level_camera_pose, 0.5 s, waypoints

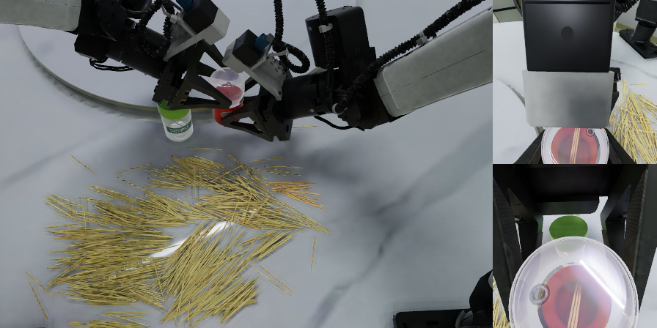R -12 460 388, -87 46 18, 20 1 98, 44. L -20 416 389, 90 41 -16, -17 -1 -98, 50. Camera 531, 2 85 53, 100 -2 0
R497615347413546518520501598044 L495604347590541484483499402050

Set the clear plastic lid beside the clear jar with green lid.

R498616347414547519522502597034 L495600348591541509511497401038
